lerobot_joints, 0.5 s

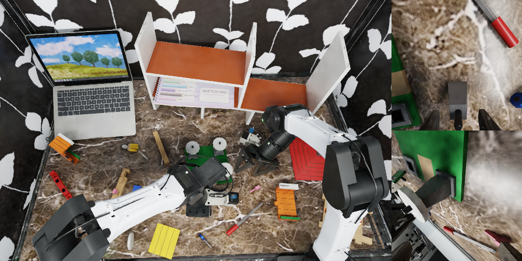R joints 11 118 82 -75 -38 -9, 282 -142 72, -38 55 -74, 8 -78 -62, 96. L joints -55 101 66 -43 9 40, 184 2 60, -2 -26 -97, -100 9 0, 44. Camera 22 40 818, 49 -2 -87, -3 -100 1
{"right_j1.pos": 11.1, "right_j2.pos": 117.7, "right_j3.pos": 82.5, "right_j4.pos": -74.6, "right_j5.pos": -38.5, "right_j6.pos": -8.9, "right_grip.pos": 100, "left_j1.pos": -54.8, "left_j2.pos": 101.4, "left_j3.pos": 65.7, "left_j4.pos": -43.4, "left_j5.pos": 9.0, "left_j6.pos": 40.1, "left_grip.pos": 45}

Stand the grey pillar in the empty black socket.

{"right_j1.pos": 11.1, "right_j2.pos": 117.7, "right_j3.pos": 82.2, "right_j4.pos": -74.6, "right_j5.pos": -38.5, "right_j6.pos": -8.9, "right_grip.pos": 100, "left_j1.pos": -55.6, "left_j2.pos": 104.5, "left_j3.pos": 63.9, "left_j4.pos": -38.0, "left_j5.pos": 8.8, "left_j6.pos": 39.3, "left_grip.pos": 44}
